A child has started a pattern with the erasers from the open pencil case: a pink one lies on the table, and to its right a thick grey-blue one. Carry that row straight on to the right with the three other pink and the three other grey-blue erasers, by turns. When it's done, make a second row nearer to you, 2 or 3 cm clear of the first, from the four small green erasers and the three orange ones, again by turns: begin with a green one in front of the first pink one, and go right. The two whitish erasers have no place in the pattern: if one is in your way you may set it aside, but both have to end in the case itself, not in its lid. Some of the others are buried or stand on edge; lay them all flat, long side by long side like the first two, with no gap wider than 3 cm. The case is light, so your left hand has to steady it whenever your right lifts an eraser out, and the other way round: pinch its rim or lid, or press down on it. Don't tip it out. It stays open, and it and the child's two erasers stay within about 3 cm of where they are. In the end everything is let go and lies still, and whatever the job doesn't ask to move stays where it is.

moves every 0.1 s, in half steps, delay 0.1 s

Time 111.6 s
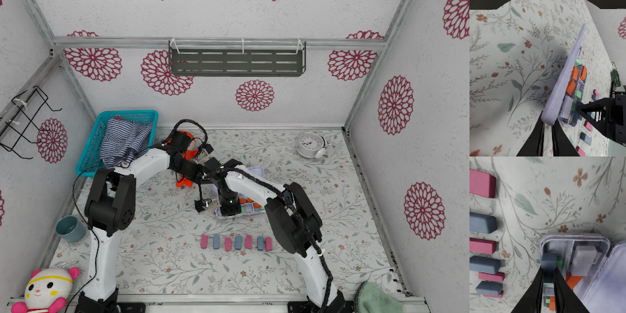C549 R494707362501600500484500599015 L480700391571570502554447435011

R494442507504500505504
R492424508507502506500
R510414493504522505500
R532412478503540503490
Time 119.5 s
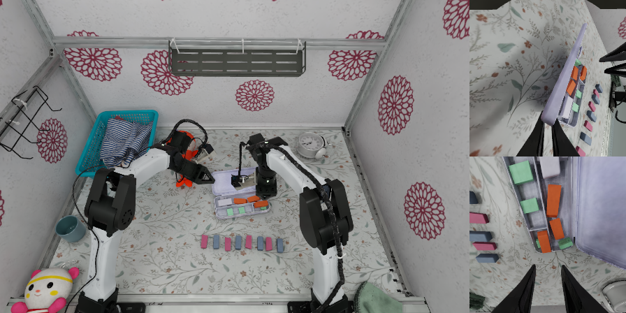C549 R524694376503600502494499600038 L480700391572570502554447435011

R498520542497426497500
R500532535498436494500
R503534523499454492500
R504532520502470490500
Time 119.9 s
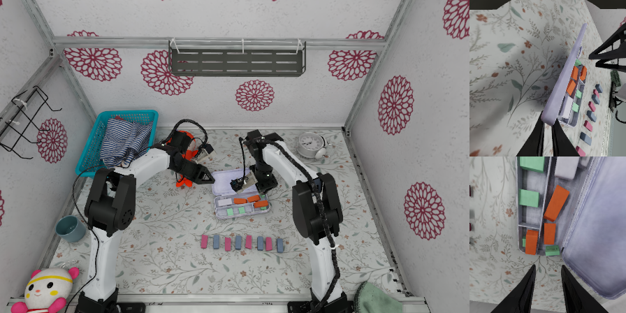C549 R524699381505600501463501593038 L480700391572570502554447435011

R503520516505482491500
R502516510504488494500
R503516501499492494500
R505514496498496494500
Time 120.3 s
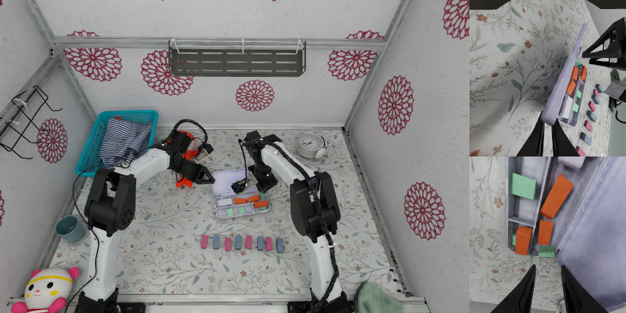C549 R524701384507600505458499591038 L480700391572570502554447435011

R505512496496496495500
R504512494497498497500
R503512492497498497500
R503512492495498498500
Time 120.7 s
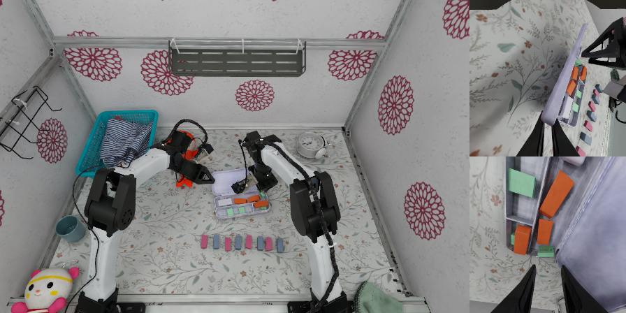C549 R524701384507600505457498590038 L480700391572570502554447435011

R503510492495498498500
R502506495
R502506495
R501506493
R501506493
R499506494497496497500
R501506493497496497500
R501506493
R502508495
R502508495
R502506495
R504506494
R504506494
R504508494
R501506493
R501508493
R501506493
R504506494
R504506494
R506516493494498496500
R506524493494498496500
R506526493494498496500
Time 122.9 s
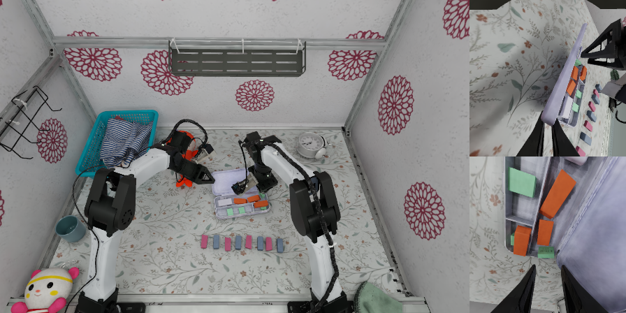C549 R524701384507600505457499590038 L480700391572570502554447435011

R505530491494498496500
R505530491496498495500
R503530492
R504526494
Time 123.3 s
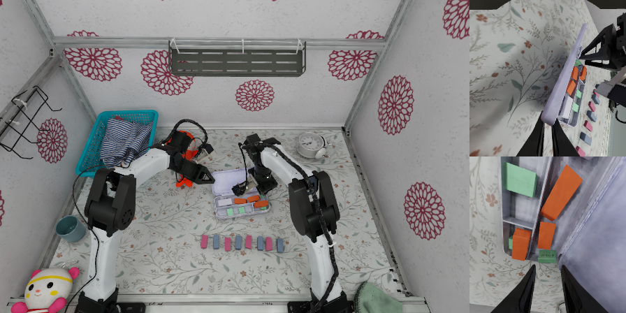C549 R525705383508600504457500590038 L480700391572570502554447435011

R503522497
R503520497
R504520494
R504518494495498498500
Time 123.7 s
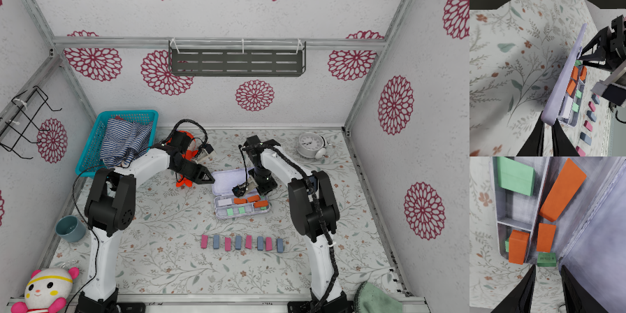C549 R525706384508600505457499590038 L480700391572570502554447435011

R503514492495498498500
R503514492495498498500
R502514490495498498500
R502512490494498496500
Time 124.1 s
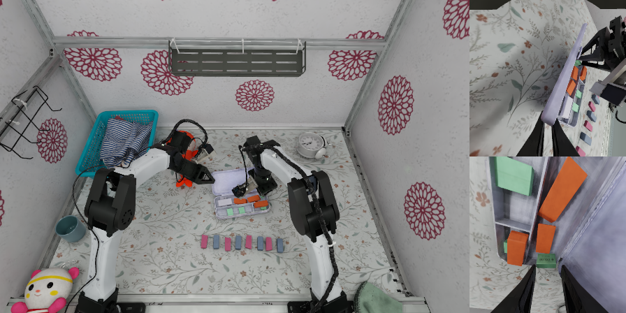C549 R525706384508600505457499590038 L480700391572570502554447435011

R502512490494498496500
R503510492495498498500
R503510492495498498500
R503510492495498498500
R501510491495498498500
R503510492495498498500
R503510492495498498500
R502510490495498498500
R501510491495498498500
R501510491495498498500
R501510491495498498500
R501510493495498498500
R503510492495498498500
R503510492495498498500
R503508492
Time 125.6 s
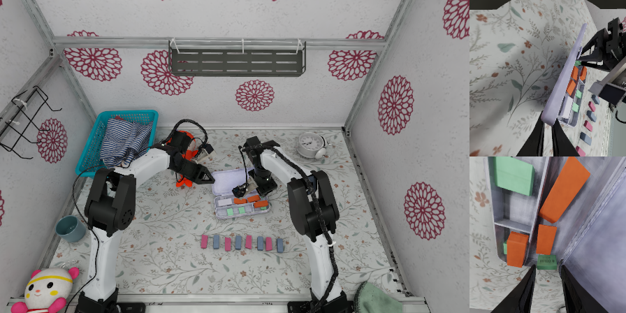C549 R525707383508600505457499590038 L480700391572570502554447435011

R501508493
R503508492
R501508493
R501508493
R504510485492498497500
R507512482490498496500
R510514476487498495500
R510514476489498494500
R507510480490498496500
R504506490495498498500
R501502497497498499500
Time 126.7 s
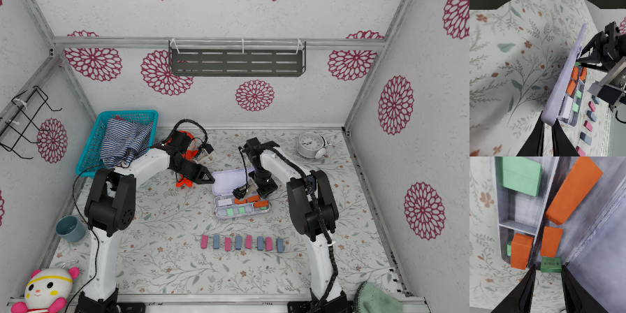C549 R525708382509600502457502590038 L480700391572570502554447435011

R499500503502498499500
R497500503
hold
hold
hold
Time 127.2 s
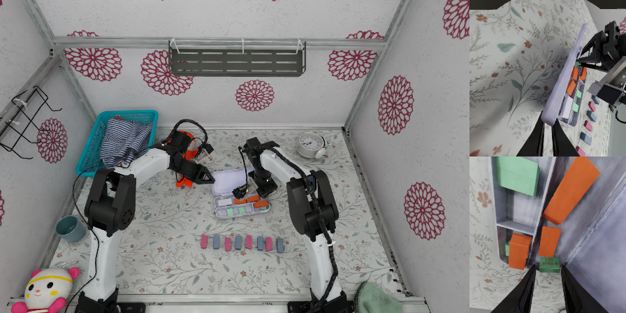C549 R525708383509600503457501590038 L480700391572570502554447435011

hold
R502500499499500498479
R500500500499500498479
R499500498498500501488
R499500498498500501491
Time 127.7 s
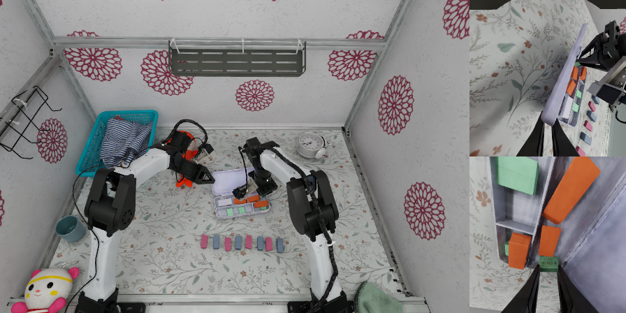C549 R525708383509600503457501590027 L480700390572570502554447435011

R499500498498500501492
R499500498498500501492
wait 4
R497480503503500501490
R494462507505500502490
R494440507506500504490
R493424505506500504490
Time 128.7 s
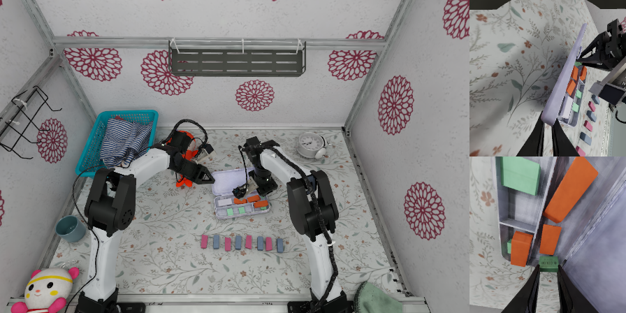C549 R525705383509600503457501590026 L480700390572570502554447435011

R475418476500506515490
R458418446496510526490
R427436405492520543490
R399452376489526557490
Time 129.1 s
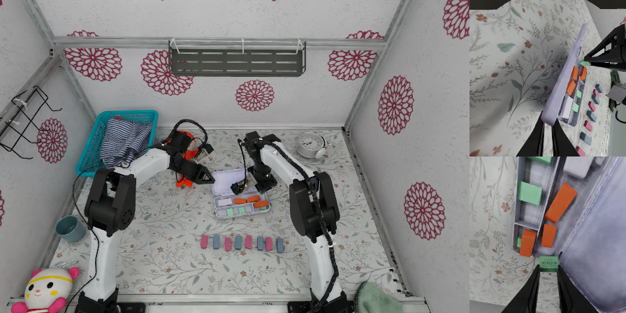C549 R521698378502600500459500591026 L480700390572570502554447435011

R378468361488534568490
R363474372489538576490
R354474382491542582490
R349468390493544586490
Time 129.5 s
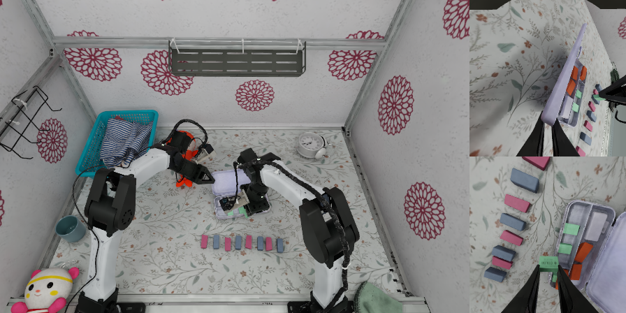C549 R506698352474596491472502596026 L480700390572570502554447435011

R340456401496542593490
R330444412500542598490
R336444422500540596490
R344444430499536594490
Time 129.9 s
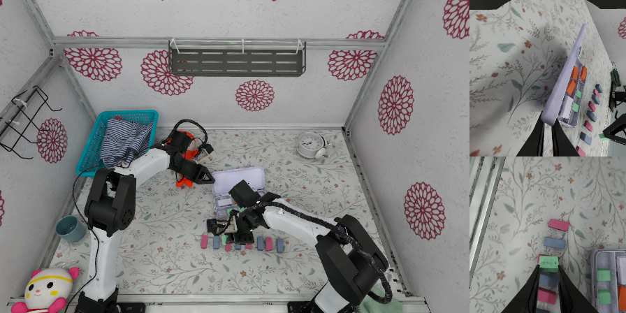C549 R488700330443582494488500599026 L480700390572570502554447435011

R376464455497532580490
R404478474495526565490
R432484503501522549490
R454496520506520534490
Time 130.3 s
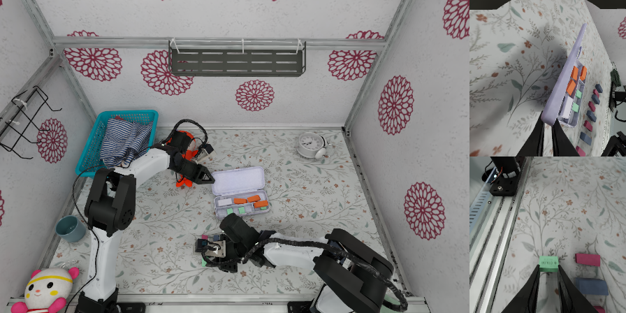C549 R477706319426567496499505600026 L480700390572570502554447435011

R469498524508516525490
R475496524510512519490
R478488520512508517490
R483484516512508517490
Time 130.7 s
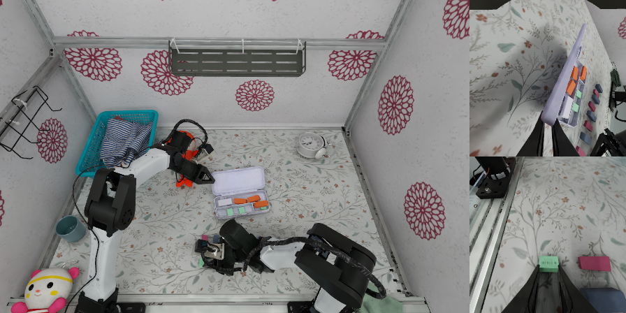C549 R475710321424565500504505600026 L480700390572570502554447435011

R488484512508506514490
R489482511507506512490
R489482511507504510490
R491482508505504511490
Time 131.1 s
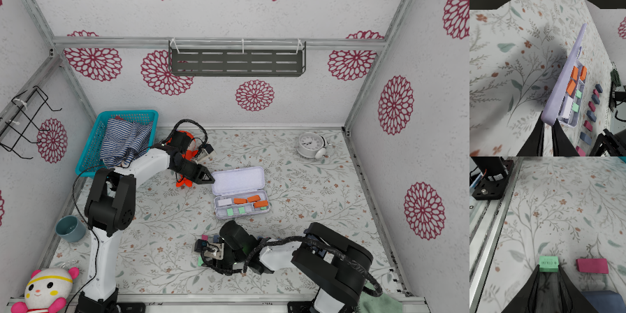C549 R475711321423564501505503600026 L480700390572570502554447435011

R491482508505504511490
R491482508505504511490
R491482508507504510490
R491482508507504510490
R491484508507504510490
R491484508505502511490
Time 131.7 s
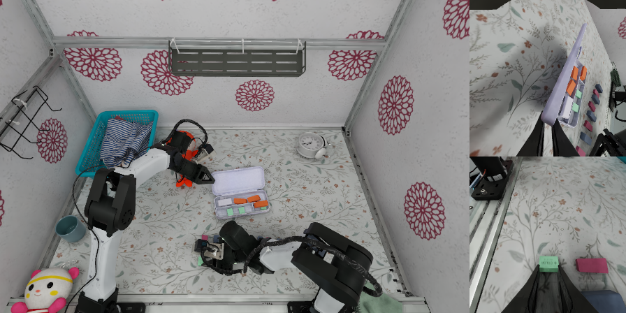C549 R475711321423564502506503600026 L480700390572570502554447435011

R491482508505502511490
R491482508505502511490
R492482506505502511490
R492484506505502511490
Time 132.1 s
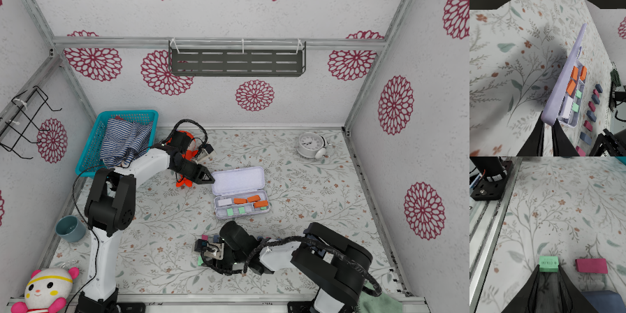C549 R475711321423564502506503600026 L480700390572570502554447435011

R490482507507502510490
R490482507506502508490
R491482508506502508490
R491482508506502508490
R492482508506502508490
R491482508504502509490
R491482508506502508490
R492482508506502508490
R490482507506502508490
R491482508506502508490
R491482508504502509490
R491482508506502508521
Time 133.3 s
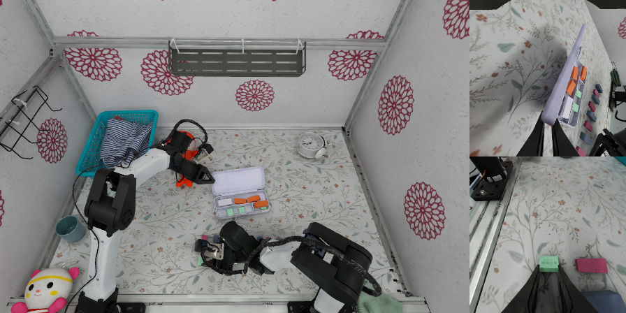C549 R475711321423563503506503600026 L480700390572570502554447435011

R491482508506502508521
R491482508504502509515
R490482507504502509500
R492482506504502509500
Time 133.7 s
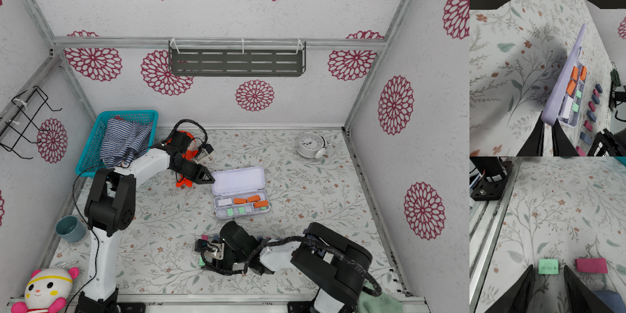C549 R475711322423564503506503600046 L480700390572570502554447435011

R490482507504502509500
R485462511507502512500
R478440514508500514500
R483412516510500513500
R484380520510500513500
R518376547512496497483
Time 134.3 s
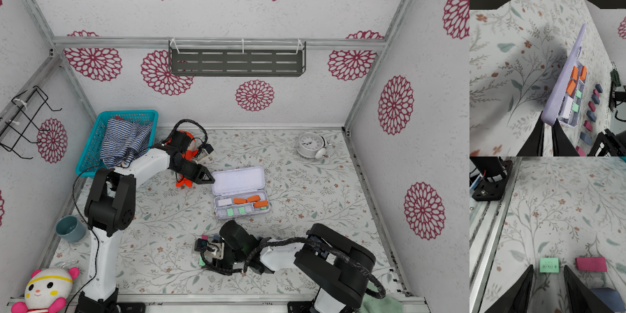C549 R474706321423564503506503600046 L480700390572570502554447435011

R557394572508492477483
R604444597504488453490
R636488594499482435500
R651514584494476424500
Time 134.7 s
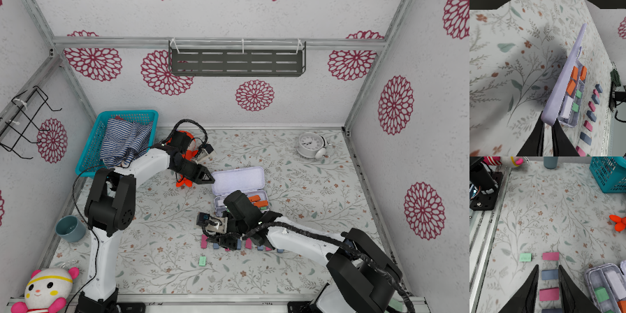C549 R484690340433574509508496600030 L480700390572570502554447435011

R655528578490472421500
R658520580492472421500
R660508584495472422500
R651506579496472425500
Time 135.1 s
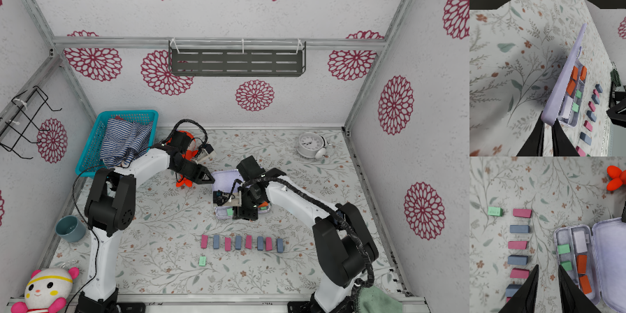C549 R504693359465594501499498600030 L480700390572570502554447435011

R644508573496474430500
R617522550495478443500
R591530535496480454500
R556534513497484468500
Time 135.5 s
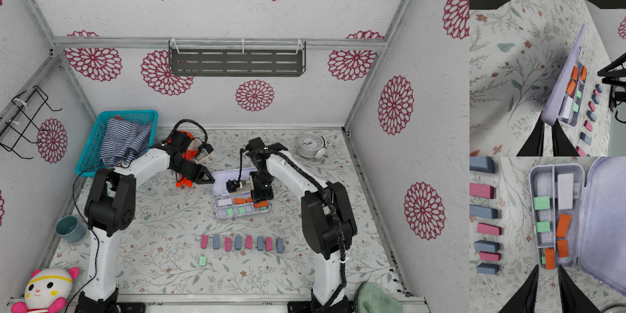C549 R520697371493600498490501599030 L480700390572570502554447435011

R528530505498488481500
R514520503502492490500
R507516501502494495500
R504512498
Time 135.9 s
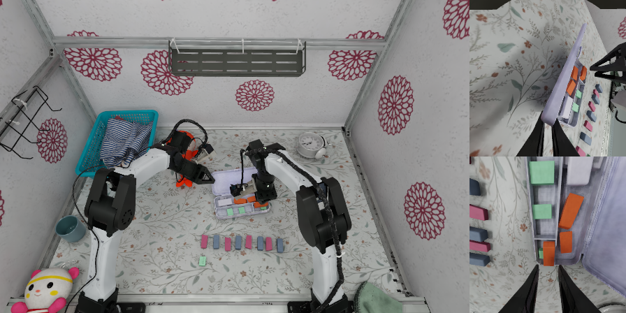C549 R523701372500600498485502599030 L480700390572570502554447435011

R506510498
R506508498
R507508497
R507508495
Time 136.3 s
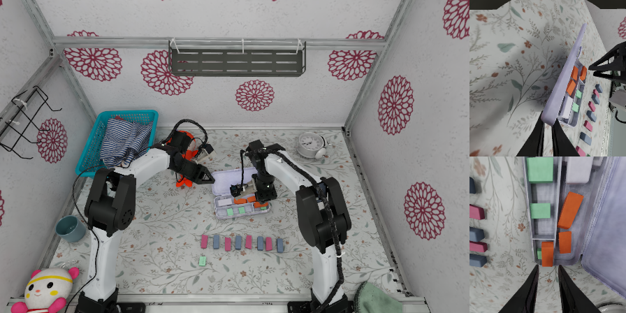C549 R523701372500600498485502599030 L480700390572570502554447435011

R507508495
R506506493
R506506493
R506506493
R507506495
R507506495
R505506496
R505506496
R504506494
R505506496
R505506496
R505504496
R505504496
R503504497
R503504497
R505504496
R505504496
R505504496
R503504497
R503504497
R503504497
R503504497
R505510496
R505516496
R505522496
R504522498
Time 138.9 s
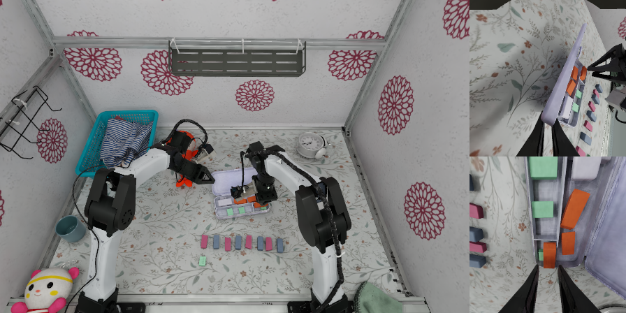C549 R524703371501600498484502599030 L480700390572570502554447435011

R502522499
R500516500
R501516502
R501516502
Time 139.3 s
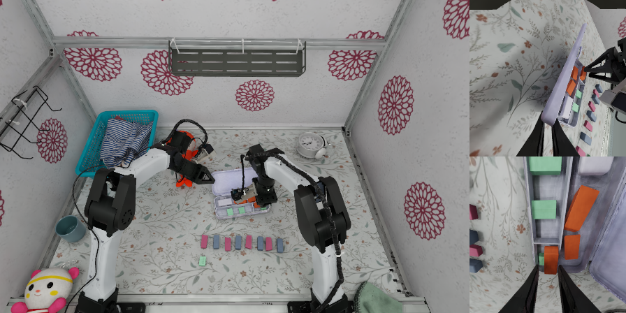C549 R524706371501600498484502599030 L480700390572570502554447435011

R503516501
R502514499
R502510499
R502506499
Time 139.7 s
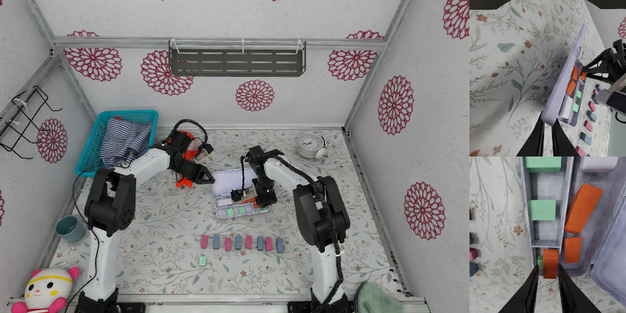C549 R524707371501600498484502599030 L480700390572570502554447435011

R502504499
R502504499
R501504497
R501504497
R502504499
R504504498
R504504498
R501504497
R501504497
R501504497
R504504498
R504504498
R504502498
hold
hold
hold
R501502497
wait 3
R502502499498500501480
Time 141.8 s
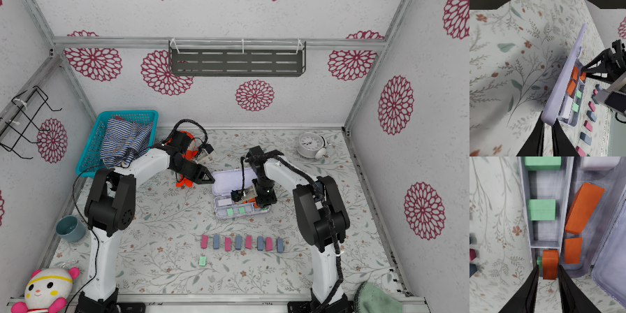C549 R524708371501600498484502599030 L480700390572570502554447435011

R502502499498500501480
R499500498498500501489
R497500499498500501491
R497500499498500501491
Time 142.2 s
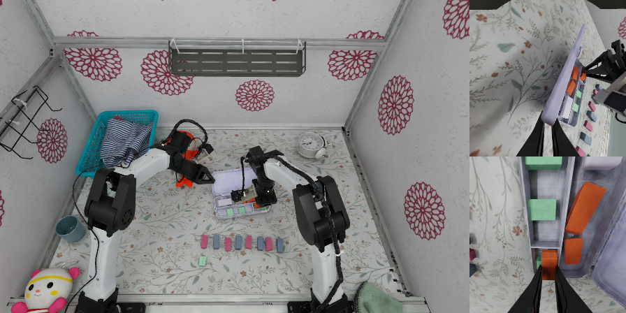C549 R524708371501600498484502599019 L480700390572570502554447435011

R499500498498500501491
R497482503501500502490
R494464507503500503490
R492444506
R490424507506500504490
R477414488505520502490
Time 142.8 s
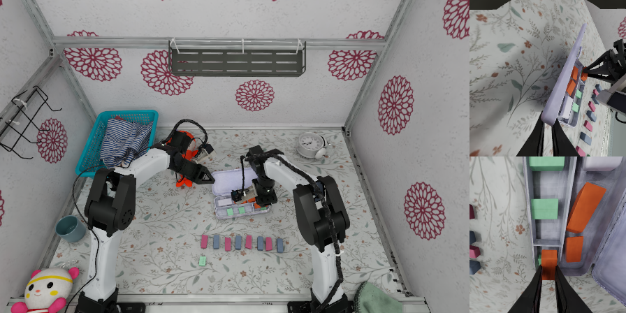C549 R524705371501600497484503599019 L480700390572570502554447435011

R466410462503538503490
R451422436503562501490
R437432423505578502490
R434452417505592502490
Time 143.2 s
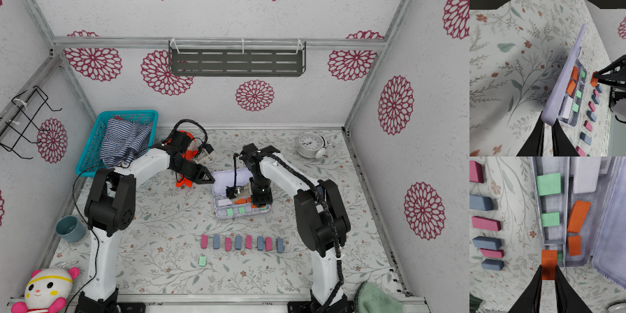C549 R517698364502600496503504600019 L480700390572570502554447435011

R439470413503600501490
R439476417503606503490
R436476421506608504490
R433472424509608505490
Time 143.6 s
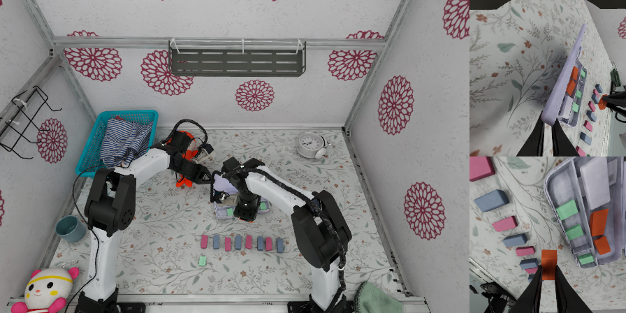C549 R508698349504600494544504590019 L480700390572570502554447435011

R428470428511608506490
R427470431512610508490
R429472430510612509490
R427474431510612509490
